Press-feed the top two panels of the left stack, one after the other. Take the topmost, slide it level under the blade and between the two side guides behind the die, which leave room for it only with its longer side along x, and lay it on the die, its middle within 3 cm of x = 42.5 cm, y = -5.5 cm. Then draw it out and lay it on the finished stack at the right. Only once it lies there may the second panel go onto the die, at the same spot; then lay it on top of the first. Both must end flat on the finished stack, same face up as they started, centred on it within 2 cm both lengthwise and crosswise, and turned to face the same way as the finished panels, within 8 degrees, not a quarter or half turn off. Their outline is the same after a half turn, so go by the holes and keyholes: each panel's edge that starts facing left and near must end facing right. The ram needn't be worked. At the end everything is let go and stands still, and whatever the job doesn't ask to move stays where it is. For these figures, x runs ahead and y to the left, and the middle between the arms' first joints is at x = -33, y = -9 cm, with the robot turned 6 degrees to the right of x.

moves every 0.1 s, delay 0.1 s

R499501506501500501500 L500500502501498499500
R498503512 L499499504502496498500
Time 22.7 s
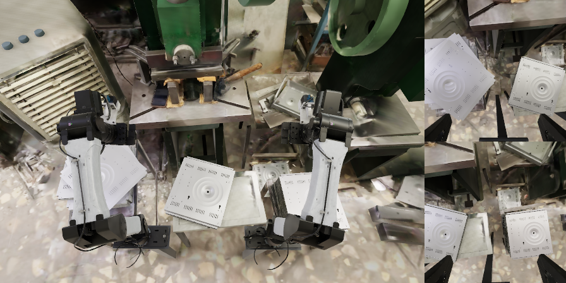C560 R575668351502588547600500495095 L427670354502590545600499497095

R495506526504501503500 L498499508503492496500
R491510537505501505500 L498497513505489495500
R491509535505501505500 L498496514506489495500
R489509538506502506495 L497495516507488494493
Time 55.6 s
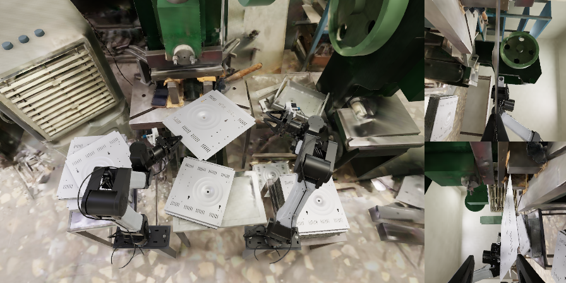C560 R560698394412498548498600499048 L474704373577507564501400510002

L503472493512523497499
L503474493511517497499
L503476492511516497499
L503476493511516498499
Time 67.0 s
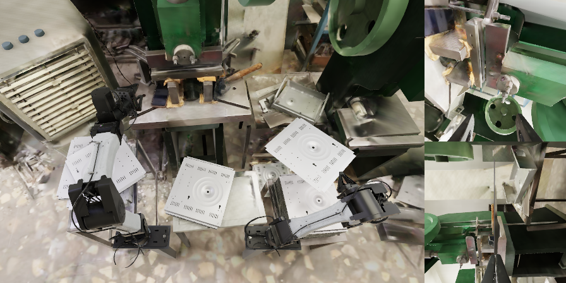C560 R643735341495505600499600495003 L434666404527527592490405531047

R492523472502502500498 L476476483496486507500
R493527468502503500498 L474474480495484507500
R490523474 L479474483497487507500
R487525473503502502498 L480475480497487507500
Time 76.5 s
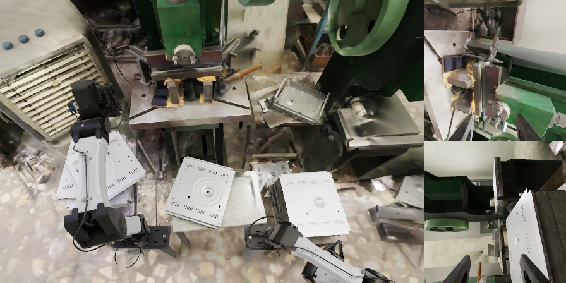C560 R638771283561506579496600495056 L419653391493540591491409539047

R514490527493493501500
R512492529493494503500
R511490534493493503500
R511491527494495503500
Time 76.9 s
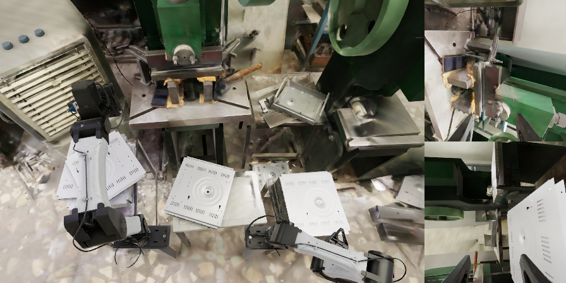C560 R641767292552510585498599490056 L419653391493540591491409539047

R510491526494496502500
R508492528495497503500
R507489534494495502500
R508490528495496501500
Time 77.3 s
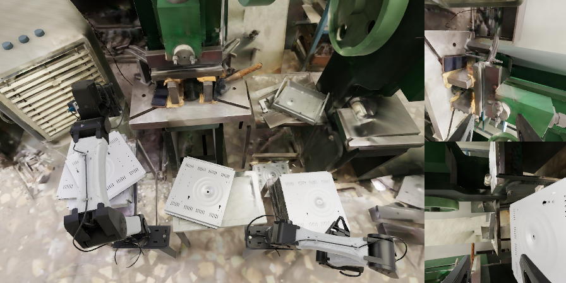C560 R641764306541515590498599484056 L419653391493540591491409539047

R508487526495497499500
R506488527495498500500
R503486533494496500500
R504487528495497498500
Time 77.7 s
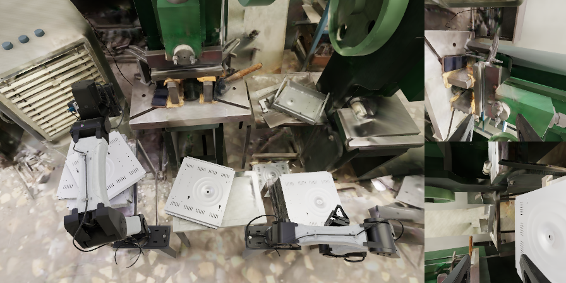C560 R640760317532519593500598480056 L419653391493540591491409539047

R503486527496498498500
R500488527496498499500
R498485532496497498500
R501485527496498497500
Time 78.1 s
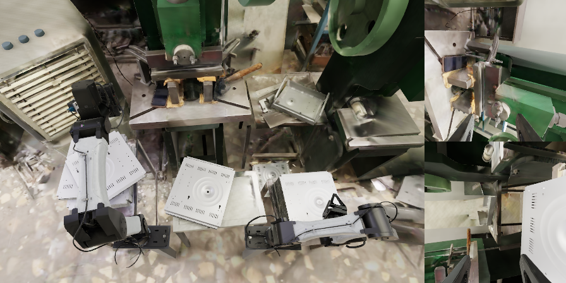C560 R637757328524521595503597477056 L419653391493540591491409539047

R500485526497498497500
R497485527497499498500
R492484532497498498500
R495486526497499498500
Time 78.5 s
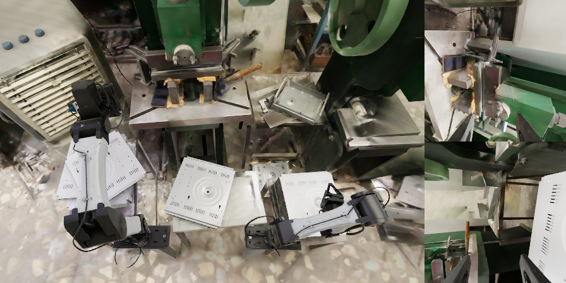C560 R633752338516523596508597476056 L419653391493540591491409539047

R495486525498499497500
R494486525498499497500
R489484530498498497500
R492486525
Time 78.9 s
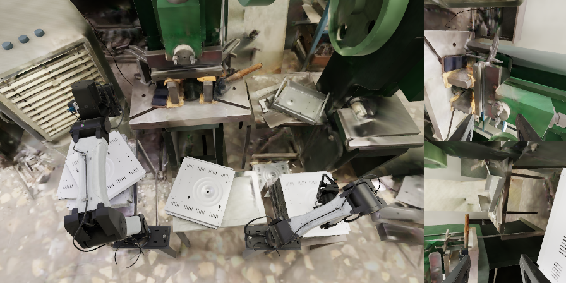C560 R627749347509524597513596475056 L419653391493540591491409539047

R491488525499499498500
R490492526499499499500
R486492532499498499500
R490491526
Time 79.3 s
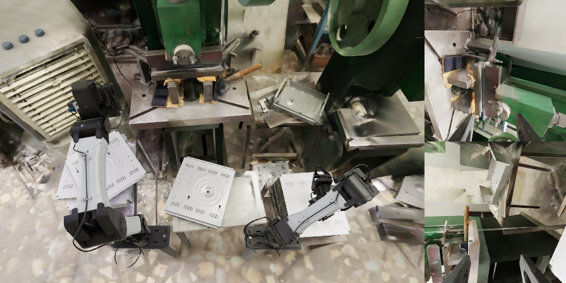C560 R620747357501525597515596475056 L419653391493540591491409539047

R492492526500500498500
R493493527501500498500
R489493533501498497500
R492493528501499497500
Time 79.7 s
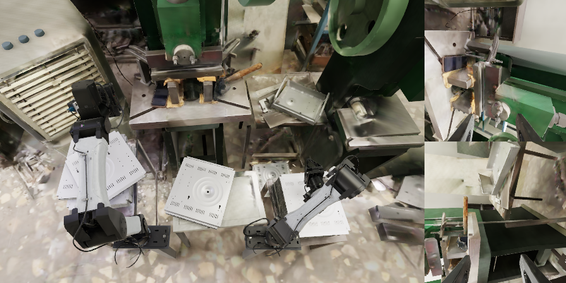C560 R612747365493527596517595475056 L419653391493540591491409539047

R490495527501499498500
R488497526501500499500
R484498531501499499500
R487498526
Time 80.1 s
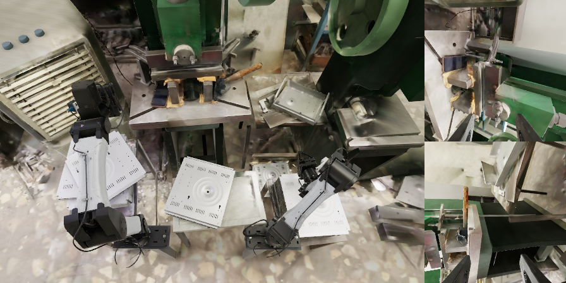C560 R604746374486527595519595476056 L419653391493540591491409539047

R486500524501500499500
R484502524501500499500
R479503527501499500500
R483502523501499500500
